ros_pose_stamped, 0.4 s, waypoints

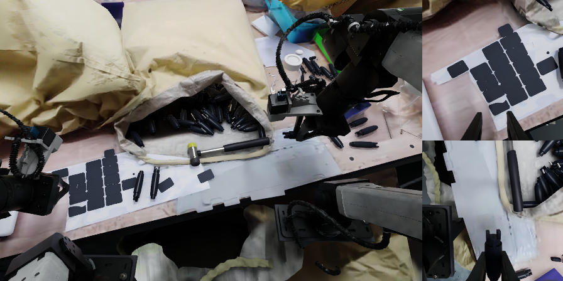R 161 -232 137, 6 27 -96, 99 -16 2, 17. L 161 285 93, 43 -14 -89, -36 -93 -3, 28. Camera -83 16 553, 53 -12 -84, -20 -98 1
right_pose: {position: {x: 0.1611, y: -0.2316, z: 0.1371}, orientation: {x: -0.755, y: -0.641, z: -0.112, w: 0.084}}
right_gripper: {position: 0.0168}
left_pose: {position: {x: 0.1609, y: 0.2846, z: 0.0934}, orientation: {x: 0.955, y: -0.183, z: 0.231, w: 0.027}}
left_gripper: {position: 0.0278}

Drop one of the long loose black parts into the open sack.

right_pose: {position: {x: 0.1319, y: -0.1779, z: 0.1299}, orientation: {x: -0.758, y: -0.637, z: -0.115, w: 0.081}}
right_gripper: {position: 0.0000}
left_pose: {position: {x: 0.1705, y: 0.2789, z: 0.0981}, orientation: {x: 0.949, y: -0.185, z: 0.252, w: 0.049}}
left_gripper: {position: 0.0287}
